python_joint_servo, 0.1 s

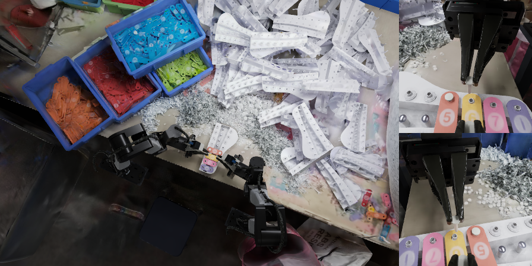R joints 24 89 16 39 -54 -27, 209 -66 76, 12 94 -32, 99 -13 -2, 9. L joints -38 106 22 64 46 14, 206 -3 70, 7 -97 -25, -100 -8 3, 9. Camera 51 -40 1408, 16 7 -98, 41 -91 0
right.servo_j([0.424, 1.549, 0.287, 0.678, -0.940, -0.468])
right.gripper.move(0.009)
left.servo_j([-0.658, 1.857, 0.376, 1.117, 0.801, 0.241])
left.gripper.move(0.009)

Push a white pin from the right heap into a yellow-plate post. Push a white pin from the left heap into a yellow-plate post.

right.servo_j([0.425, 1.588, 0.285, 0.710, -0.947, -0.468])
right.gripper.move(0.003)
left.servo_j([-0.666, 1.864, 0.375, 1.152, 0.803, 0.229])
left.gripper.move(0.004)
